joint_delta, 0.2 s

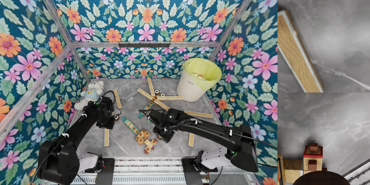R joints 58 87 72 -72 -1 99, 140 -75 136, -2 3 -100, -65 -76 -1, 50. L joints -11 78 56 -68 4 -3, 205 256 108, -3 -5 -100, -14 -99 5, 35. Camera -46 62 799, 62 0 -78, 0 -100 0

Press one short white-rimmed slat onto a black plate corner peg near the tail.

R537559451607512536457 L588515499533474420499
